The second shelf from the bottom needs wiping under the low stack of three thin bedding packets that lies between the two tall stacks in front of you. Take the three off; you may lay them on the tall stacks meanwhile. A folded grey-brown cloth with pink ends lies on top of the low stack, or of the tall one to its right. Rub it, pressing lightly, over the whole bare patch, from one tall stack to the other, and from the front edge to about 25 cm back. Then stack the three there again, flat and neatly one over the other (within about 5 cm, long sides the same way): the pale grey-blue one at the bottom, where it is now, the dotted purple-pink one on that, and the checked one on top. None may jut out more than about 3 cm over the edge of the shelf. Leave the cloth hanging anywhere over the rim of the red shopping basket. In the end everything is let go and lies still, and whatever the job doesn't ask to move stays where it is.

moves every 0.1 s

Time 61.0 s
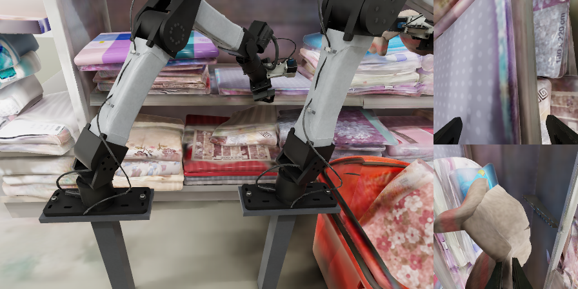C533 R624527432492510599503401510012 L543585460551570551508555417092

L503504497
L503504497
L502505498
L502505498
L501504498
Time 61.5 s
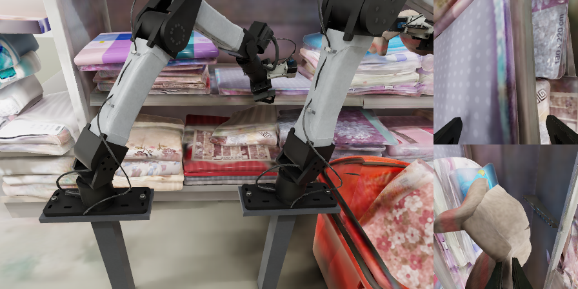C533 R624527432492510599503401510012 L543585460551570550508554416092

L501502499
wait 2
L500506500
L501512500
L501517500
L501521499
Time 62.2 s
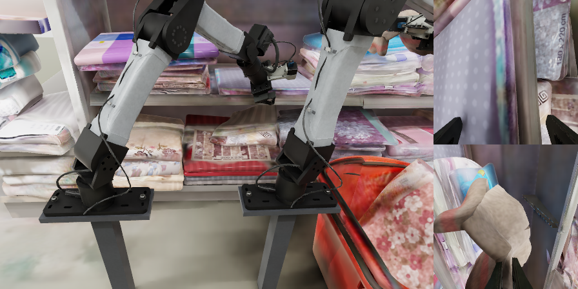C533 R624527432492510599503401510012 L544587461552569551508555417092

L489551485491499506500
L477582470482499512500
L468609458475498517500
L459638447467498522500
L464633435467500521500
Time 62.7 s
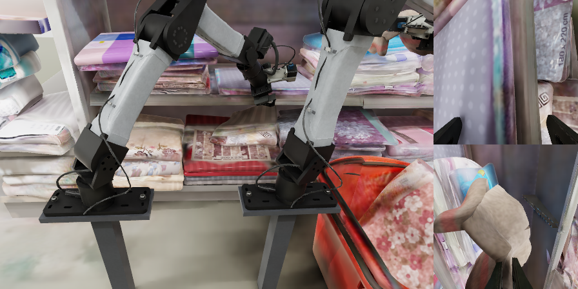C533 R624527432492510599503401510012 L545589461552568551509555417093

L468625423467502520500
L470624411466504520500
L473625399464506521500
L476628387462508522500
L480627381461510521500
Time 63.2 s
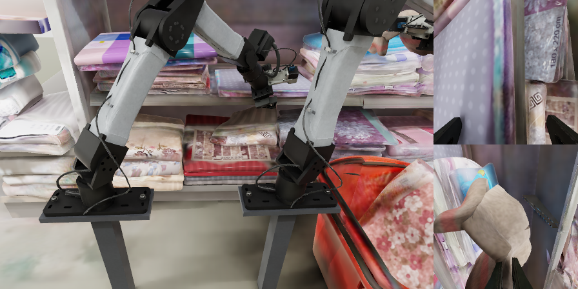C533 R624527432492510599503401510012 L545589455552567552511555417093

L483623378461512520500
L484622375461514520500
L483622384462514520500
L480622394462514520500
L482589428473510515500
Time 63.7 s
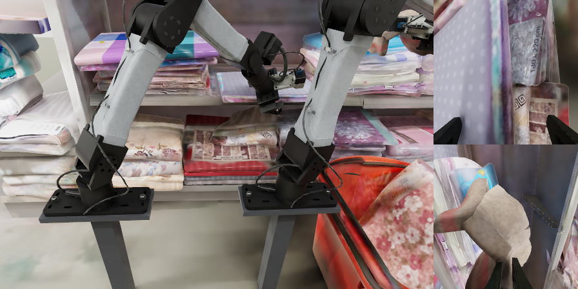C533 R624527432492510599503401510012 L547589446553568550510554416093

L486558453483506510500
L490533476492503506500
L496503499502500502500
L495496497501498506500
L494487496501497509500
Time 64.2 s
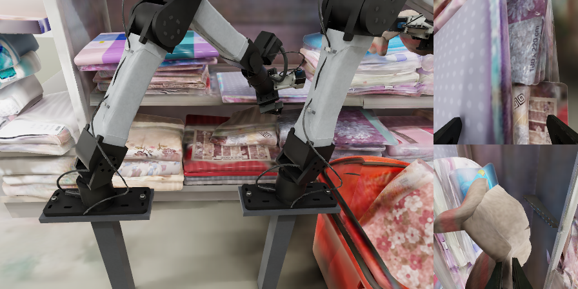C533 R624527432492510599503401510012 L547589446551570550509553416093

L495487497502497508500
L497488499503498504500
L498489502504498501500
L498489503504498500500
L498489503504499500500
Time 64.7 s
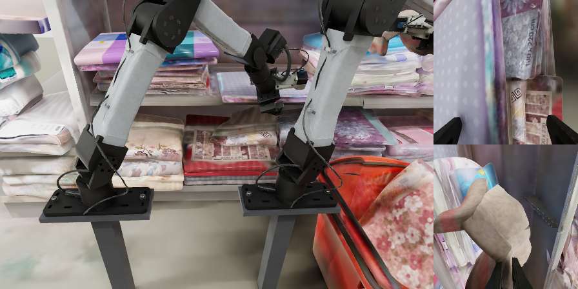C533 R624527432492510599503401510012 L546588444547573549507553415093

L498489502503499500500
L499489502503499500500
L500489501
L500489500
L500490500
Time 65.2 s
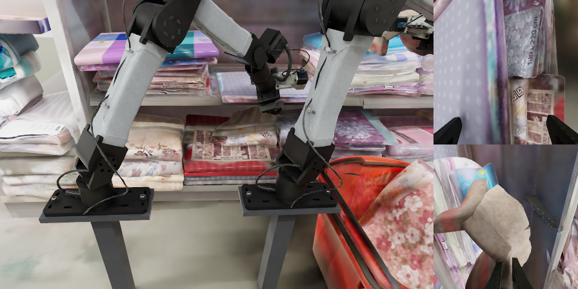C533 R624527432492510599503401510012 L546587445545573551507554416093

L500491500
L500495500
hold
hold
hold
L497503502518495504500
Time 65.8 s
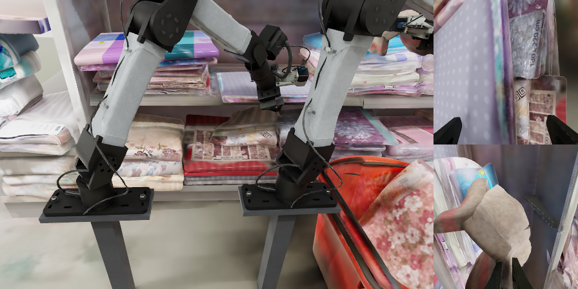C533 R624527432492510599503401510012 L546585446547569555509558419093

L495505504536490508500
L487515500546485515500
L477527500548480521500
L469532508545477524500
L464548510538475528500
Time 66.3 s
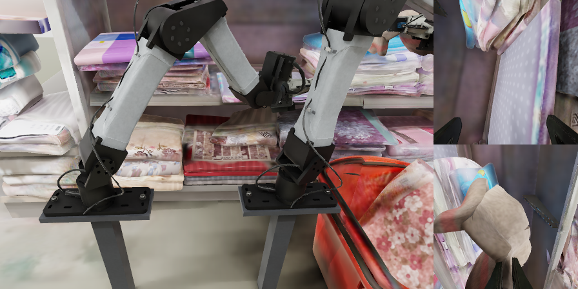C533 R624527432492510599503401510012 L551576447536514592522595477093

L466550512525478529460
L471542513515482526460
L477530512507487519473
L484519510503492512491
L489518508501495508495
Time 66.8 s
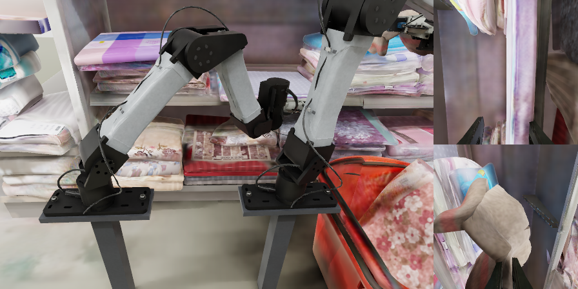C533 R624527432492510599503401510012 L545583449521501598503600498046

L490516508500496504500
L490516508499496503500
L490517508499496502500
L492515506499497502500
L497514502
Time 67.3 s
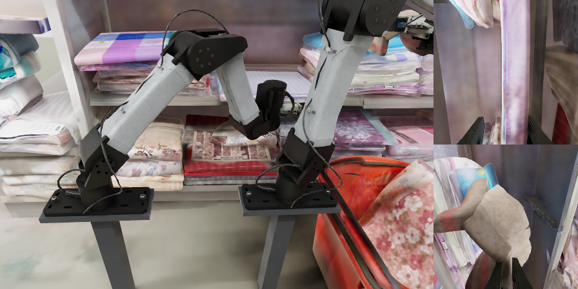C533 R624527432492510599503401510012 L542585451517501599501600499045

L501508499
L502503498
L502501498
L502501498
L502501498
L502501499
L502501499
L502501498
L501501499
hold
L500501500500500500460
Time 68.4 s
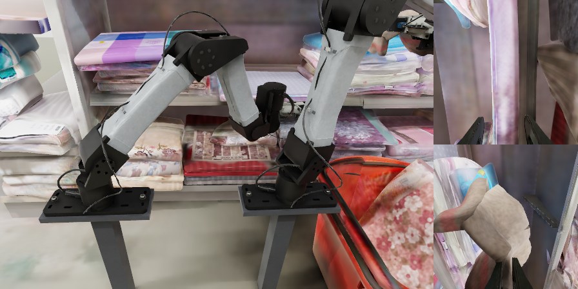C533 R624527432492510599503401510012 L542586451517501599500600499034

L501500499500500500460
L500501499500500500479
L500502500499500501483
L499502500499500501483
L500502500499500501483
L500493498501500502490
L500484496502500503490
L499476496504500504490
L499467495505500505490
L499468495505500505490
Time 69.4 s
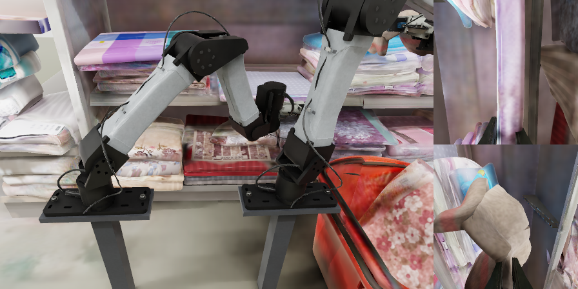C533 R624527432492510599503401510012 L542586451517501599500600499018

L499469496505500505490
L500471496505500504490
L500471496505500503490
L500471496505500503490
L500471496505500503490
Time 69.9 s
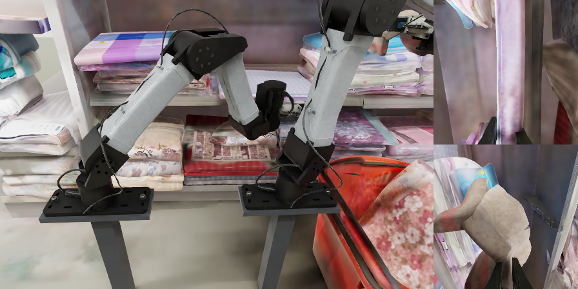C533 R624527432492510599503401510012 L542584451517501599497600500018

L500473497504500502490
L501477498503500500490
L501480500503500497490
L501484501502500495490
L500487502502500494490
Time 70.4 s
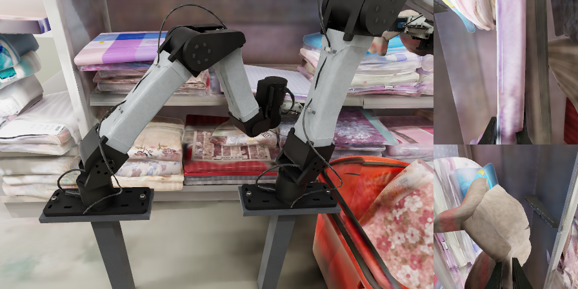C533 R624527432492510599503401510012 L542581450517500598491600502018

L499487502502500494490
L500489502501500495490
L500491502501500496490
L500495501500500496490
hold
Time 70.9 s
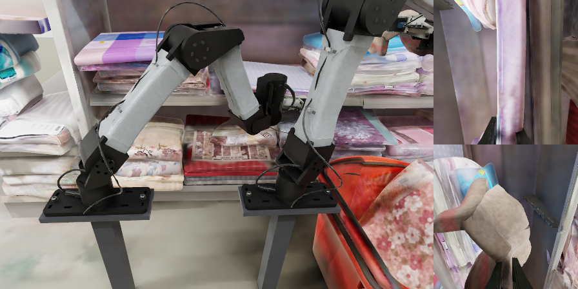C533 R624527432492510599503401510012 L542578450517498598494600503018

hold
hold
hold
L498482498500500509490
L495464495500500518490
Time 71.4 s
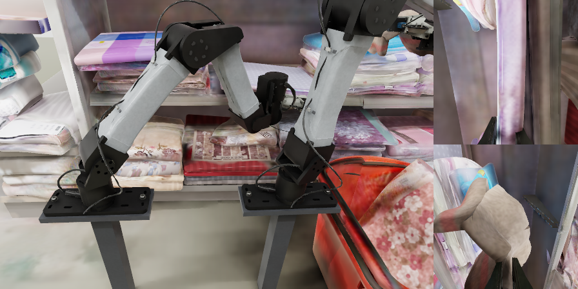C533 R624527432492510599503401510012 L542577450517501598491600501018

L489446492501501521490
L485435490503501520490
L479438489503501516490
L474447489502501514490
L464460489502502509490
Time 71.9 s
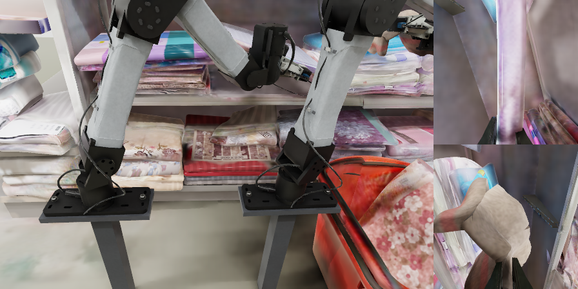C533 R624527432492510599503401510012 L534548445518501598474597504018

L455468490501502504490
L443477493501501499490
L436483494501500495490
R473501505499500499490 L431491494501501492490
R446502510498500498490 L430497494500502490490
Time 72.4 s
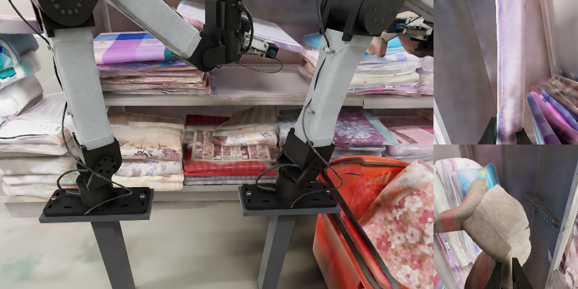C533 R621529433493511599504401511012 L506535440516496599481598507018

R424506515496500497490 L431501493500503490490
R417503518495500495490 L433504493500504491490
R423514518493502497490 L435508494499505492490
R429528518490504499490 L437512494498507494490
R439541524487506501490 L439514495497508495490
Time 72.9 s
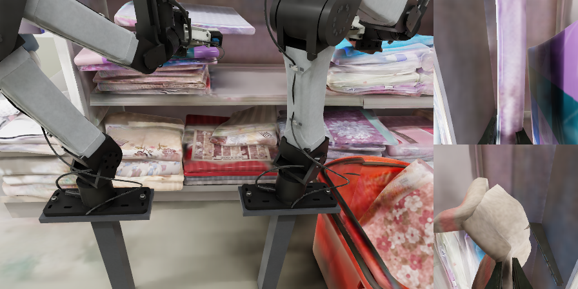C533 R586533440488519597498402519012 L471532436510491599495599510018

R446545529486507501490 L441515495497509495490
R458548538485508502490 L443514495498510495490
R469548544486509502490 L445514494498511495490
R484547555488510502490 L473514497497513497490
R492551562488511503490 L500515500495514498490
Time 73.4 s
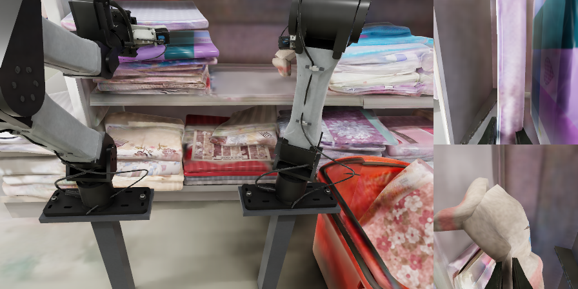C533 R567552459489537592500407537012 L444532433510487599503599512018

R495544564491511503490 L512515503495511499490
R494531563496511501490 L509514504495507499490
R487527558500511501490 L504513505496503500490
R480529553501511502490 L501513505496502500490
R485528548500511503490 L499513505496500500490
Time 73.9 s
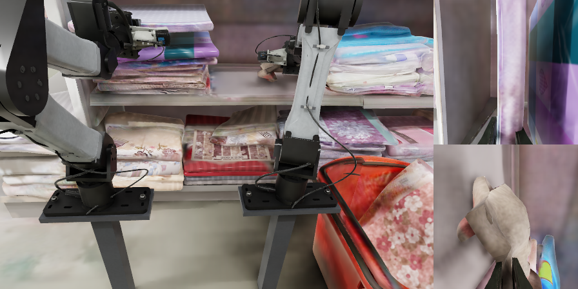C533 R560569483496543590505410543012 L446534433518489598505599510018

R492527546499510504490 L499511505497500500490
R513517544500511504490 L499507504
R530510543501511505490 L499502502
R543510541500512505490 L499498501
R555516539498513506490 L499497500
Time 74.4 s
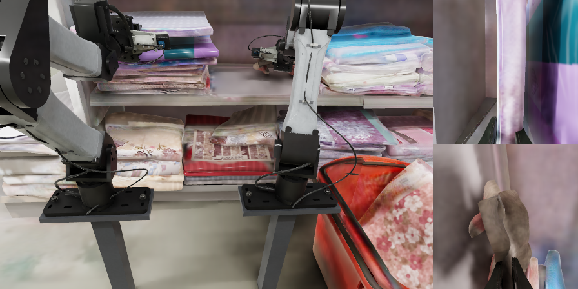C533 R559571503496539592511409539012 L446536434518492598505600508018

R547540519491512505490 L499498500
R545560500487513503490
R545578486482514501490
R544594481478515502490
R545591481479516501490
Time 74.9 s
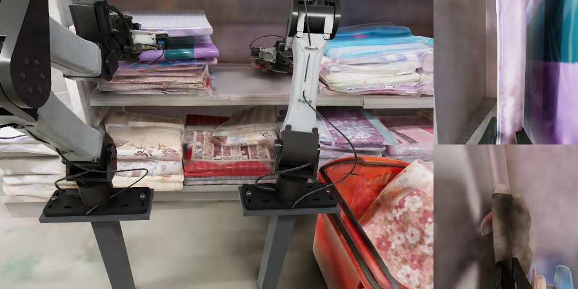C533 R557574509489540591514410541012 L446536434518491598505600508018

R550582480480518500490
R551579479480519499490
R551579479481519499490
R551579478481519499490
R551579478480519499490
R551579478480519499490
R551579478480519499490
R538575478481516500490
R525572478481513500490
R513569477482510501490
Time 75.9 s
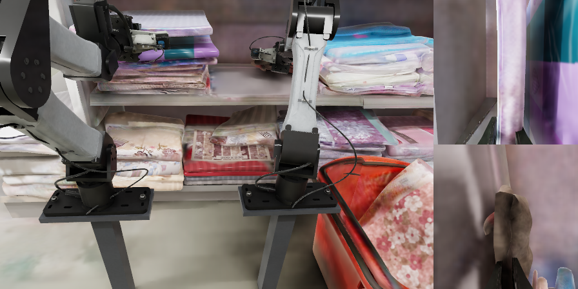C533 R557574509489540591514410541012 L446536434518491598505600508018

R502566477482507501490
R505563449482507502490
R508560422483507502490
R511554403483507503490
R513547400484506503490
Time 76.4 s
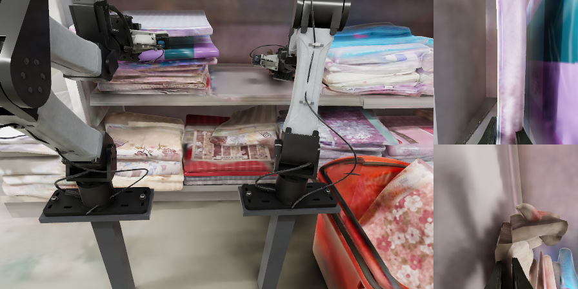C533 R558576490493541591514410542012 L446536434518491598505600508018

R511545400485504503490
R511542399486504504490
R509540400487504504490
R508537400487504505490
R488537428487500504490
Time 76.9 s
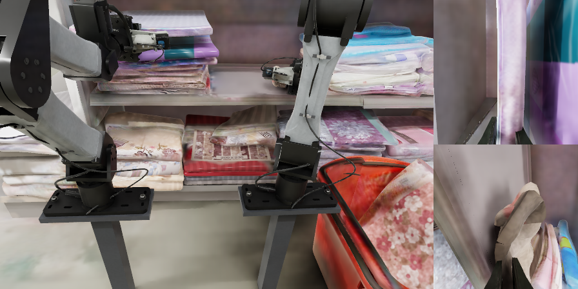C533 R562576455495542590515411543012 L446536434518491598505600508018

R467536456488496504490
R467539504488496504490
R472541537487497504490
R477541561488497505490
R483542566488499504490
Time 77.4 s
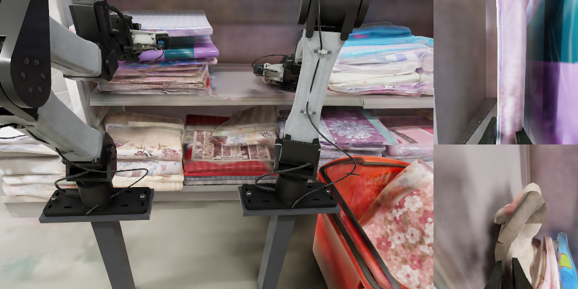C533 R555576469491542590512410543012 L446536434518491598505600508018

R487548564486501503490
R489550563485502503490
R490553564485503503490
R490556563485503502490
R480557535487496490490
